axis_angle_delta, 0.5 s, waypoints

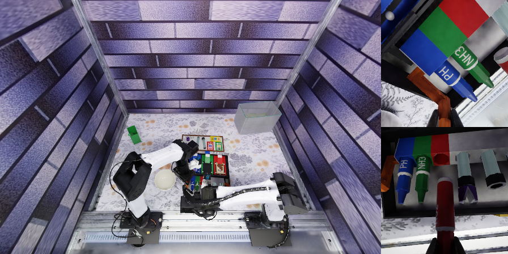R 72 5 99, 38 0 -92, -14 -99 -6, 16. L 158 86 80, -32 -16 -93, -68 -65 34, 14. Camera -143 68 886, 65 0 -76, 0 -100 0

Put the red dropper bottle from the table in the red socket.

right position: 1.8 0.4 -1.2; rotation: 0.04 -0.98 0.19 3.4; gripper: 0.0
left position: 0.0 0.0 0.0; rotation: 0.52 0.50 0.69 0.1; gripper: 0.0
